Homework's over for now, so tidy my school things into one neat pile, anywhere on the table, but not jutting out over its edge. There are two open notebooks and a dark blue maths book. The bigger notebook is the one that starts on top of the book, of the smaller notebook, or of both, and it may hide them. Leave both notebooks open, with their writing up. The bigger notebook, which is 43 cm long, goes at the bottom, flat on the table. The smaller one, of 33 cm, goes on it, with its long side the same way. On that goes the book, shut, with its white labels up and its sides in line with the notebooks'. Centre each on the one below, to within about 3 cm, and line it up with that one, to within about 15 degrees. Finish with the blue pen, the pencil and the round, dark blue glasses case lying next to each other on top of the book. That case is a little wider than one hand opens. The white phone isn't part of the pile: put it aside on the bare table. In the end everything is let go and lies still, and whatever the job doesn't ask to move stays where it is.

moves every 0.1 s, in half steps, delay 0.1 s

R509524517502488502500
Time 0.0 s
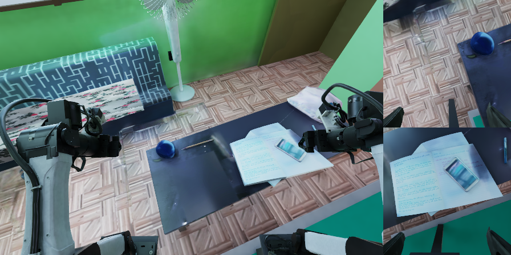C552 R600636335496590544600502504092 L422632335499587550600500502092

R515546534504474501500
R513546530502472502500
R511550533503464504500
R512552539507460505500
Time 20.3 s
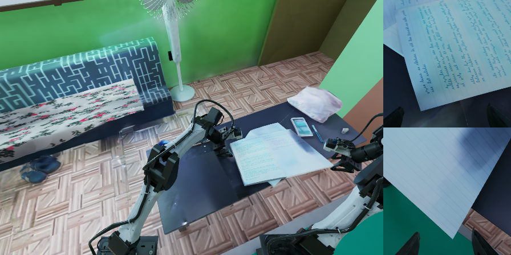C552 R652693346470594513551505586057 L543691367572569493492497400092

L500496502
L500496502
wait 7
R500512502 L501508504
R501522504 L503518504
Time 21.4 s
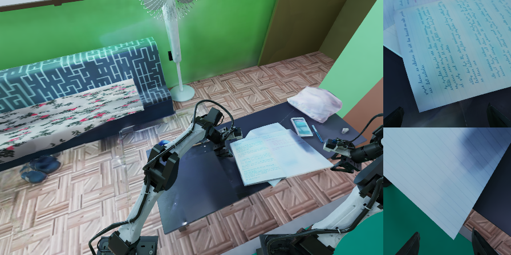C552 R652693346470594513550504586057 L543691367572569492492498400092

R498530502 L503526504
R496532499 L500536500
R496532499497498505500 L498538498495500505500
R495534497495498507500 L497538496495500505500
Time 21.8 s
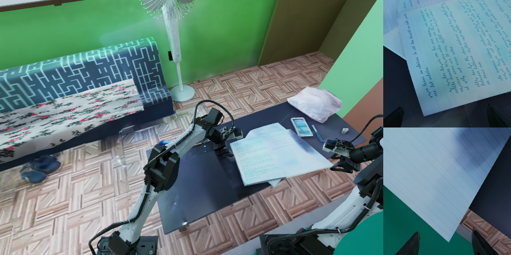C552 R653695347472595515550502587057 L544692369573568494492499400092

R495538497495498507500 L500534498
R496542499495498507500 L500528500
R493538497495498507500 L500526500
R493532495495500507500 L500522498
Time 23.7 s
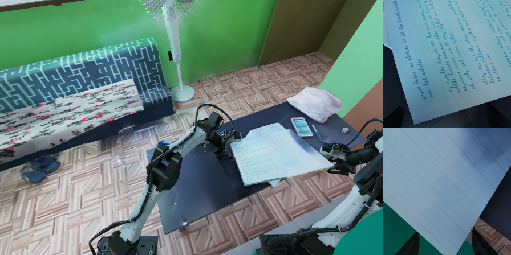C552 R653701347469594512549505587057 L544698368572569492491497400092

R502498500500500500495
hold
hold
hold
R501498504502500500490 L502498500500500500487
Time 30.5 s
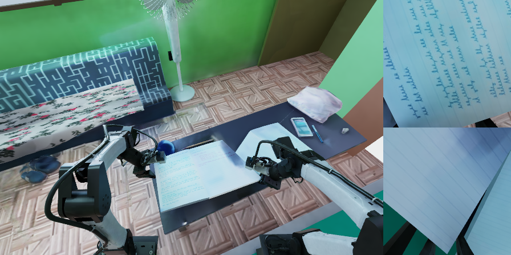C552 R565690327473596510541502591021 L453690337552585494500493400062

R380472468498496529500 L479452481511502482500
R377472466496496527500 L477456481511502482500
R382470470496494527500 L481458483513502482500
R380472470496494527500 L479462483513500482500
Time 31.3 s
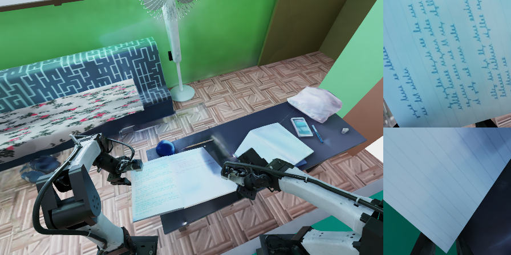C552 R541693318473596508539504592021 L429690329544590495501494400062

R425524499502496524500 L523536494509500476500
R442540489497496523500 L541548492504500473500
R453534485495496521500 L553542490502502471500
R453522487495494521500 L553530492499502470500
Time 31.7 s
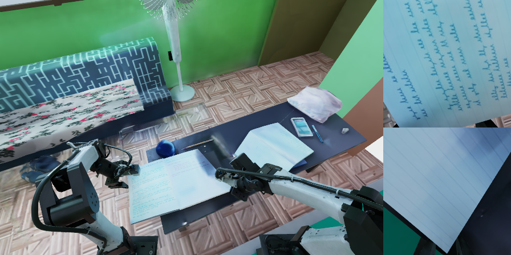C552 R537701320472595511540502592021 L424699329542591499502498400062

R452510491497494523500 L550518496502500471500
R452506491499494522500 L550518496502500471500
R452496491497492523500 L550506494502500471500
R457498486495492519500 L554498494501498469500
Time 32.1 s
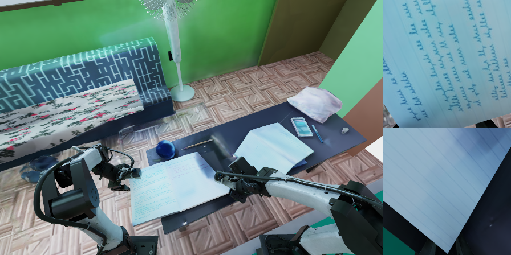C552 R536706320471595512541501591021 L424705328541591498501497400062

R469502482494494513509 L546488497502498475510
R479504483495496509509 L536484500503498479510
R495506479492496503525 L523480505504496485525
R512506476493498497520 L507476509505496491520
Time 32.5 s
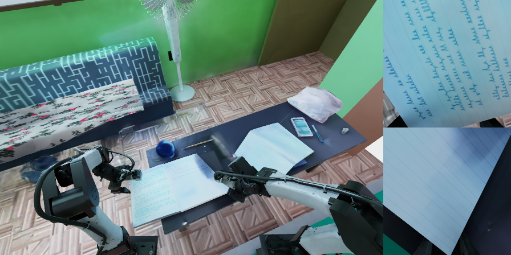C552 R535706321469594513541501591030 L424706327542591497500496400072

R521498479495500497515 L496472515505496495509
R526492484497500496507 L487468518506496497500
R526472486 L480450527508496499500
R523454490 L477436532510498498500
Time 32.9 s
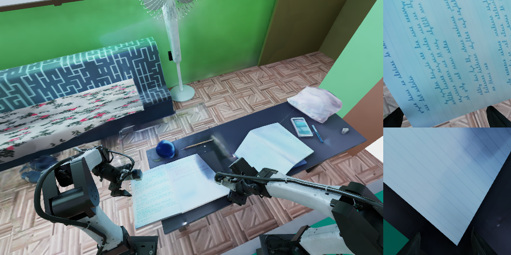C552 R537706317470595508540505591055 L426704326545589494500493400092

R516432500 L474424530512498500500
R506416511509500505500 L474416528514498502500
R495406521511500508500 L478410528514496502500
R495404521513500508500 L478404528517496504500
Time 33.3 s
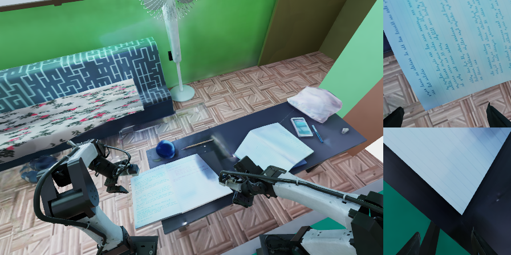C552 R541699314473596504540507591056 L425696327547588491499490400092

R495430519511500508500 L480426527519496503500
R495454517511500506500 L481450523519496503500
R498472514509500505500 L487466518514496502500
R500476512507500505500 L488468516512496502500
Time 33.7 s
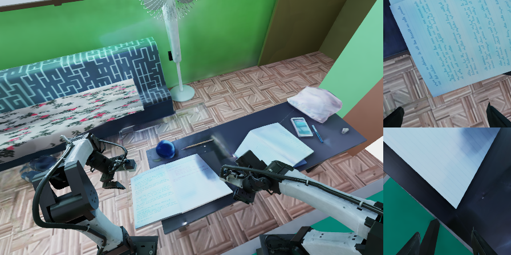C552 R540691315471596506540506591056 L424689328546588493499492400092

R498476512507500505500 L488468516512496502500
R498476512507500505500 L488468516512496502500
R498480510507500505500 L490474514512498502500
R499486506 L495482509508498499500
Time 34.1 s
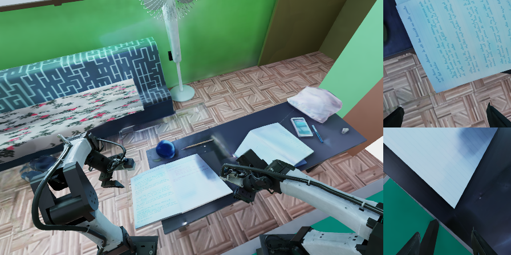C552 R540690316471595508540505591056 L422687329545589496500495400092

R500494502 L501492504
hold
hold
hold
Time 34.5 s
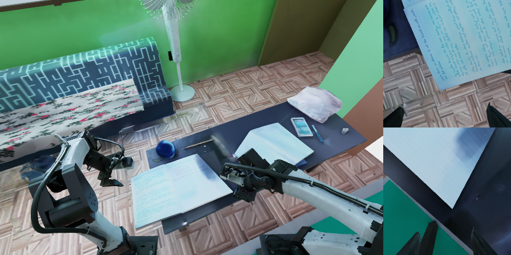C552 R540689317470595509540504592056 L422685330546589499501498400092

hold
hold
R524498511 L529500508
R548498523 L557500514500496500500
R563498529 L582500518500494498500
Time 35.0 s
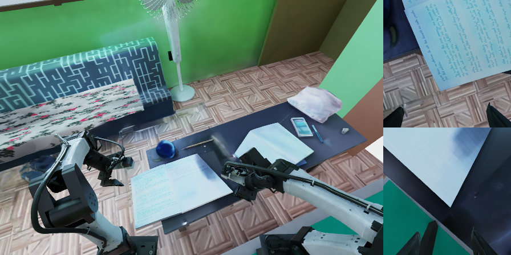C552 R542688318469595509542504591056 L423685331546589499501499400092

R541500518502494500500 L570504506495492495500
R539502514502490500500 L570510497491490493500
R547502517500490500500 L577514500491488493500
R562502525500492500500 L596514504491490493500
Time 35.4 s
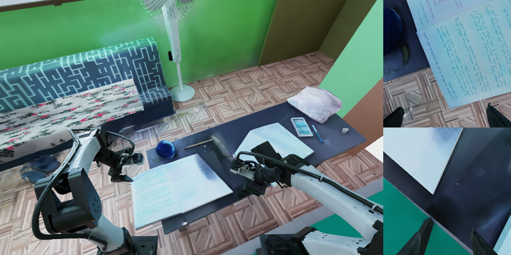C552 R552688322470595510543504590056 L433683335546589503502502400092

R539500518500490500500 L572512497489490494500
R537502517500488500500 L570512495487488494500
R545506519498488500500 L575514499489486496500
R561510525496492499500 L591514500489488496500
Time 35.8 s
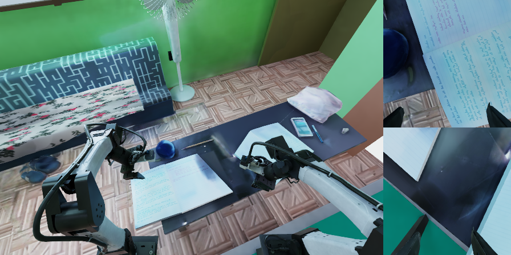C552 R561686327469594512543503590056 L445683338547588504504503400092

R539512516496490501500 L568514492489488496500
R539512516498488500500 L566514492487488496500
R545510519496490501500 L572516497489488496500
R561510525496492501500 L589514501489488496500
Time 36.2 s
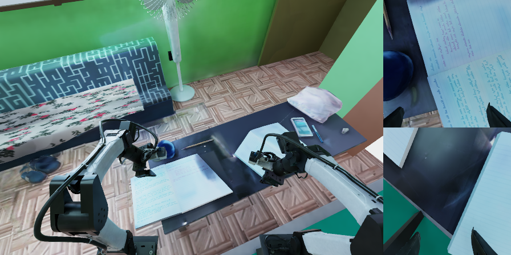C552 R570686331469595512542502591056 L456682341548587506506503400092

R539510516496492501500 L564516494487488496500
R539512516498490500500 L562518495488488498500
R545510519496490503500 L571518503490488498500
R561510527496492501500 L588518507490490498500
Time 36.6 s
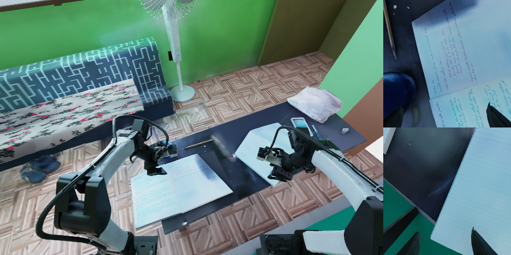C552 R579686335470595512541502591056 L468682342550586507509503400092

R539512518496492501500 L561522503488490500500
R537512517496490503500 L560522511488488502500
R545512519496492503500 L569518518492486501500
R561514527496494503500 L586518521494488501500
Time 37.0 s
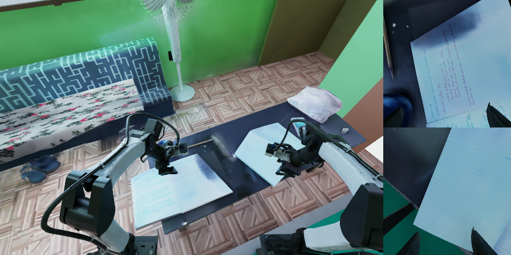C552 R586685339470595511540502592056 L477682343552585507511501401092

R539514516496492503500 L559520513492488503500
R539514516496492503500 L555524516491488505500
R545512519494492503500 L564522521493488505500
R561514527494494503500 L585522523496488503500
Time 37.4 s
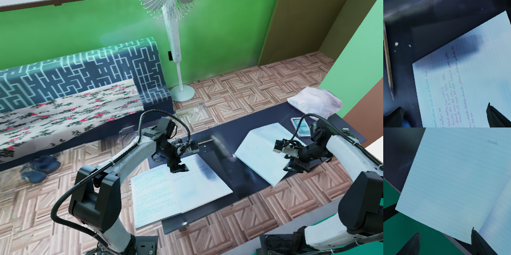C552 R597685344470595511539502592056 L490681346554584508514500401092

R539518518496494503500 L559524515495488505500
R539518516496494503500 L557524516495488505500
R545516519496494503500 L564524523495486505500
R561516527494496503500 L585524523497488505500
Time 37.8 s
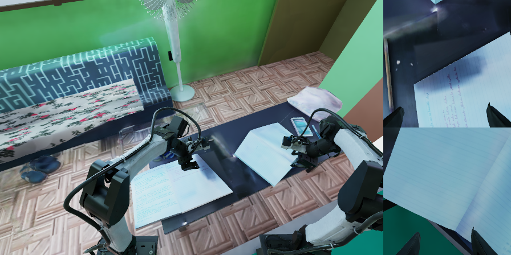C552 R606684348470595511539501592056 L501681349555583509517500401092

R539520516494494503500 L561526515495490505500
R539520518494494503500 L559526515495488505496
R546518521494494503500 L566524522497488505500
R563518529494496503500 L587526523499488504500
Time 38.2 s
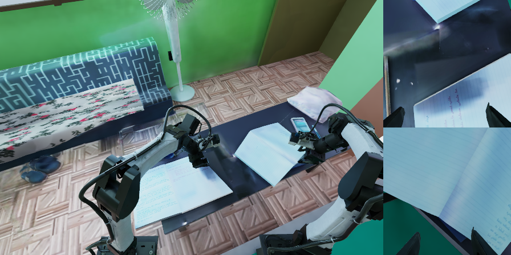C552 R613684351470595511538502593056 L511680351556583510519499402090

R543522516494496503500 L565530514497490507500
R543524516494494503500 L561530515497488507500
R547522519494494503500 L566528522499486506500
R563524527494496503500 L582528522497488505500
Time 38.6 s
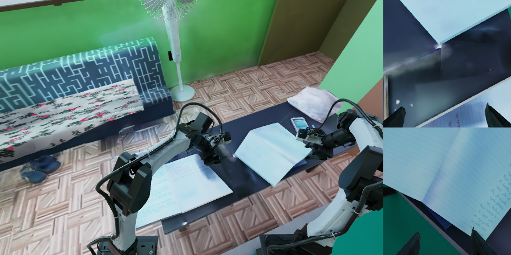C552 R624683356470595511537501593056 L524680354557582512522499402088

R543526516494496503500 L560534511497490507500
R543528518494496503500 L560538511495490507500
R546526521494496503500 L567536516497488507500
R559530525494496503500 L580536520499488504500
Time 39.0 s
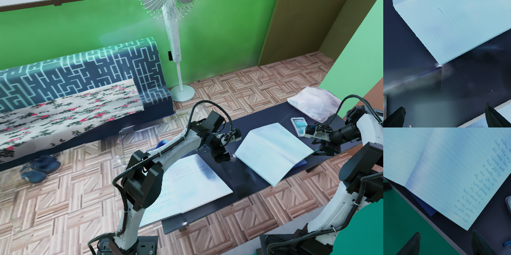C552 R633683361469595511536501593056 L535679357557581513524499403088

R547546519492496503500 L575550511497488507500
R535556517492496503500 L562560509497490507500
R520558511492496503500 L548562509497490509500
R513552506492498503500 L535558507497490509500
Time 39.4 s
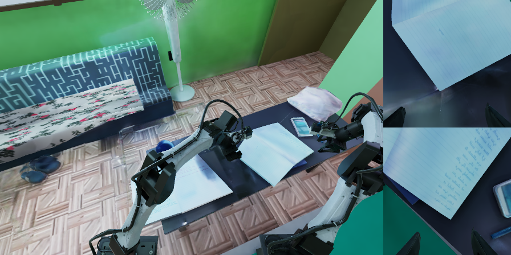C552 R641685365469595511536500593056 L546681360558580515526499404088

R504548501492498503500 L525558502497492509500
R500548500492500503500 L518558499497494509500
R496550499492500503500 L516558500499494508500
R491554495491500505500 L516558500499496508500
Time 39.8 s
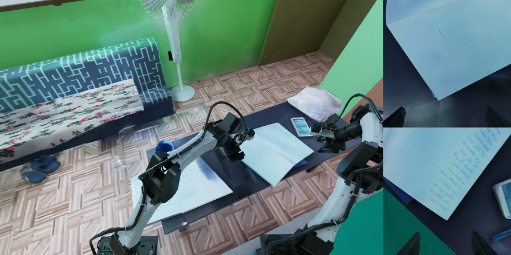C552 R642687367470595512535499594056 L549685361558580515528498404088

R486558488487500506500 L516556498499496508500
R484556488487500506500 L516560496499496508500
R484554490489500506500 L516558498499496506500
R484548490489500506500 L511556494499496508500
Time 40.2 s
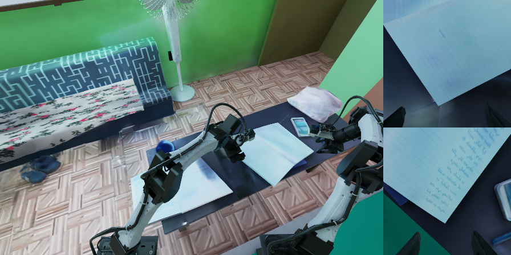C552 R642691367470595512535499594056 L550687361558580516529498404088

R484542490489500506500 L507556493497496509500
R484538490489498506500 L505558491498496510500
R484538490489500506500 L504558489496496511500
R484538490489500506500 L504560489496496511500
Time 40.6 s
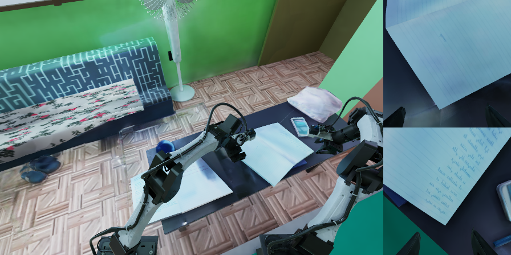C552 R642692367470595512535500594056 L551686362559579517529499404088

R484538490489500506500 L504558489496496511500
R491532491491500505500 L500552490496498511500
R493526495492500503500 L497536494497498507500
R495516497 L494518499
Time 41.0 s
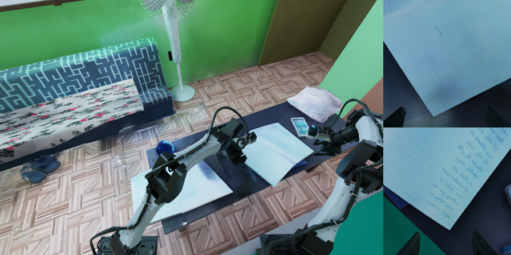C552 R641695366468594509535503594056 L552692360556582516529499404088

R496508499 L496506501
hold
L500496502
L500496502
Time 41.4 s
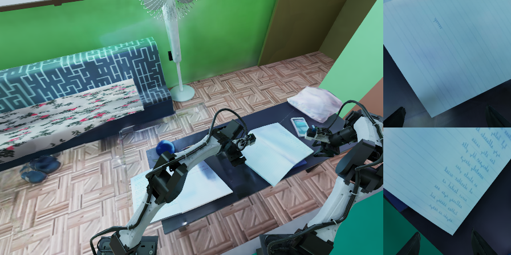C552 R641696365467594507535505593056 L551694360554582516530499405088

L500496502
L500496502
L500496502
L500496502
L500496500
L500496502
hold
L500496500
L500496500
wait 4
R500508500 L500506500
R500518502 L500518500500498500500
R498524500 L498526498
R498522500 L496526499
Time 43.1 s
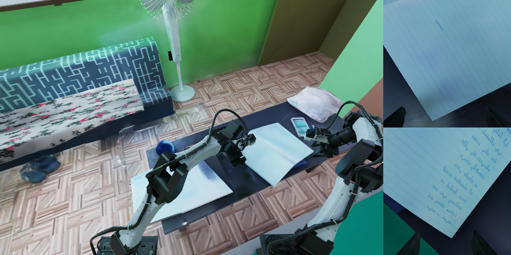C552 R641698366468594508535504593056 L552695361555582517530499405088

R498520498 L496524499
R500520500 L498524500
R498522500498498500500 L496528499
R498522498 L496530499499496504500
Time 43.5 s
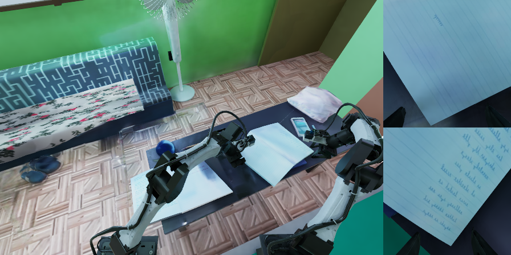C552 R641701366468594508535504594056 L552697361556581517531499405088

R498520498 L496532499497496505500
R500514498 L496526499
R500508498 L496524499
R500506498 L496524499
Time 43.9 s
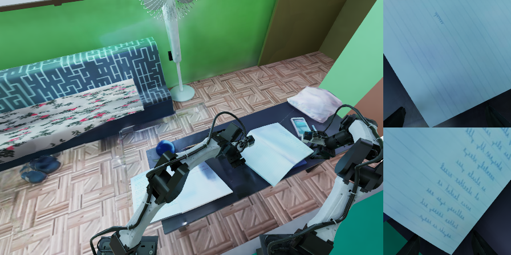C552 R641703366468594507535505594056 L552698361556581517531499405088

R500506498 L496524499
R500504500 L496524499
L496522499
L498516498
L498508498
